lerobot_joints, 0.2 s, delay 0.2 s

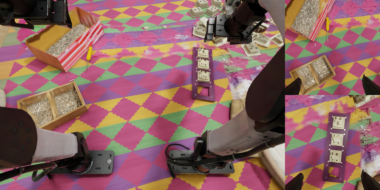R joints -14 88 81 -59 -4 -7, 354 -264 203, 43 -2 -90, -9 -100 -2, 84. L joints 12 77 99 -85 8 11, 273 229 317, 48 -3 -88, 0 -100 3, 92. Camera -86 1 565, 52 -1 -85, 0 -100 1
{"right_j1.pos": -13.9, "right_j2.pos": 87.7, "right_j3.pos": 81.2, "right_j4.pos": -58.6, "right_j5.pos": -4.3, "right_j6.pos": -7.2, "right_grip.pos": 92, "left_j1.pos": 12.2, "left_j2.pos": 76.9, "left_j3.pos": 99.1, "left_j4.pos": -84.9, "left_j5.pos": 7.5, "left_j6.pos": 10.7, "left_grip.pos": 100}

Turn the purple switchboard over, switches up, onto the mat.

{"right_j1.pos": -13.3, "right_j2.pos": 104.6, "right_j3.pos": 78.3, "right_j4.pos": -42.6, "right_j5.pos": -1.2, "right_j6.pos": -2.6, "right_grip.pos": 90, "left_j1.pos": 12.2, "left_j2.pos": 76.9, "left_j3.pos": 99.1, "left_j4.pos": -84.9, "left_j5.pos": 7.5, "left_j6.pos": 10.7, "left_grip.pos": 100}
